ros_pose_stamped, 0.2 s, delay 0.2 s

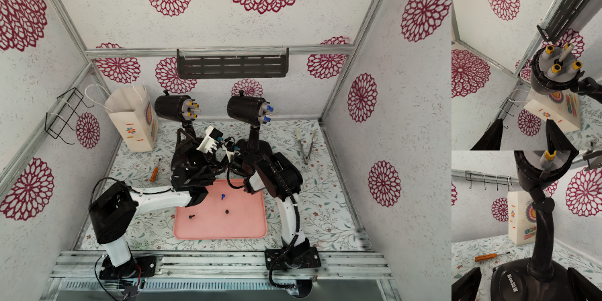R 404 -25 162, 50 85 17, 86 -50 1, 90. L 341 57 346, 91 39 16, 33 -41 -85, 45. Camera -159 -76 894, 61 0 -79, -5 -100 -3
right_pose: {position: {x: 0.4044, y: -0.0252, z: 0.1619}, orientation: {x: -0.557, y: -0.324, z: -0.664, w: 0.379}}
right_gripper: {position: 0.0898}
left_pose: {position: {x: 0.3415, y: 0.0574, z: 0.3462}, orientation: {x: -0.614, y: 0.202, z: -0.571, w: 0.506}}
left_gripper: {position: 0.0454}

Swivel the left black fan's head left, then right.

right_gripper: {position: 0.0902}
left_pose: {position: {x: 0.3423, y: 0.0563, z: 0.3441}, orientation: {x: -0.613, y: 0.204, z: -0.571, w: 0.507}}
left_gripper: {position: 0.0462}
